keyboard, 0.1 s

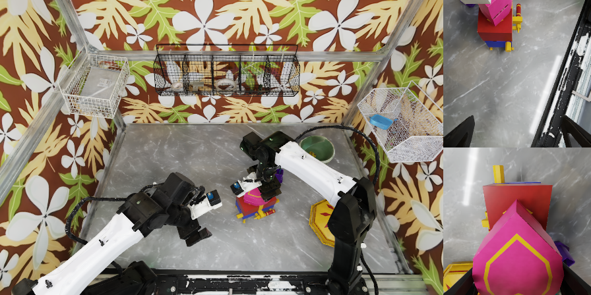R 139 736 400, 1 100 -1, -38 1 93, 77. L -58 693 271, 52 84 19, 37 -2 -93, 92. Camera 888, 0 78 63, 100 0 0

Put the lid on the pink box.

R> f1 x5
